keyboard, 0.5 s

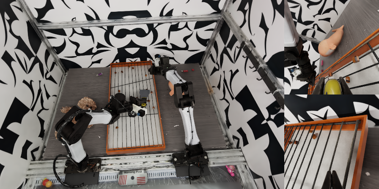R 47 899 836, -60 56 57, 79 50 34, 0. L 5 833 503, 88 27 40, -3 86 -51, 20. Camera 980, -1 83 56, 100 1 0

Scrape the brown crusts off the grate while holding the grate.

R> a1 s1 L> a8 f8 w113 k1 q1 x20
